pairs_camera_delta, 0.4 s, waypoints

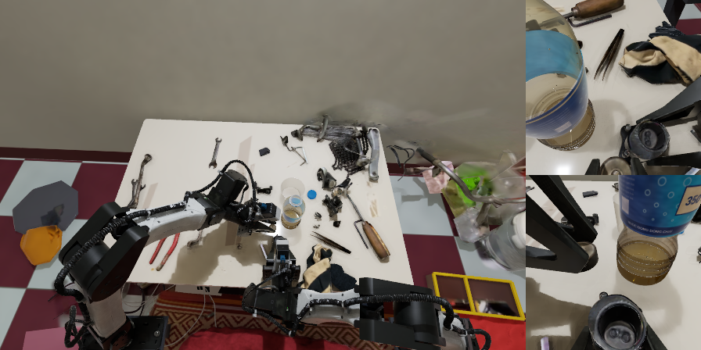R 51 213 797, 1 -69 72, 100 0 -2, 35. L 25 149 777, 83 40 40, -17 85 -49, 22. Camera 823, 1 -49 -87

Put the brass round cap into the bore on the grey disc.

R: position x=+0 y=+0 z=+0 rotation rx=+0.1 ry=+0.1 rz=-0.1 grip=-4 | L: position x=+13 y=+18 z=-25 rotation rx=-3.9 ry=+15.1 rz=+14.3 grip=-3
